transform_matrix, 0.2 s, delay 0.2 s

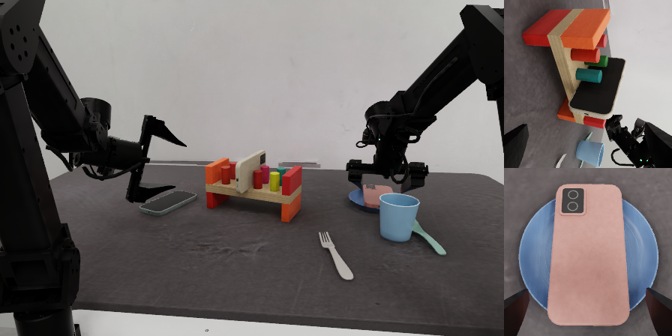R 490 -220 64, 61 -9 -79, -14 -99 0, 87. L 353 240 146, 68 -65 -34, 26 -22 94, 87. Camera -355 3 346, 96 10 -27, 10 -99 0
right matrix: 0.780 -0.144 0.608 0.490 -0.115 -0.990 -0.088 -0.220 0.615 -0.001 -0.789 0.064; gripper: 0.087
left matrix: 0.685 0.259 0.680 0.353 0.728 -0.220 -0.649 0.240 -0.019 0.940 -0.340 0.146; gripper: 0.087

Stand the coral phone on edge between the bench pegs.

right matrix: 0.782 -0.141 0.607 0.492 -0.115 -0.990 -0.082 -0.219 0.613 -0.006 -0.790 0.062
left matrix: 0.685 0.259 0.681 0.353 0.728 -0.220 -0.649 0.240 -0.018 0.941 -0.339 0.145; gripper: 0.088
